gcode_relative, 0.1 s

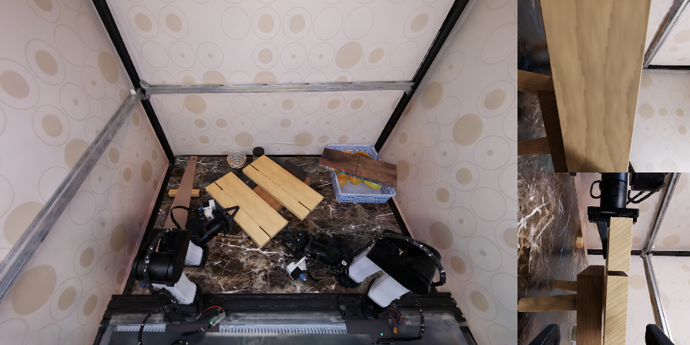R 200 -21 135, 42 91 -3, 1 2 100, 61. L 315 165 143, 68 -74 -3, 3 -1 100, 19. Camera -121 74 891, 65 0 -76, -1 -100 -1

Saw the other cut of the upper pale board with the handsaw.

T1 G91 G1 X5.8 Y9.5 Z0.0 A0.1 B-0.2 C-2.2 S59.7
T2 G91 G1 X-0.1 Y0.0 Z-3.5 A0.1 B0.5 C0.0 S0.0
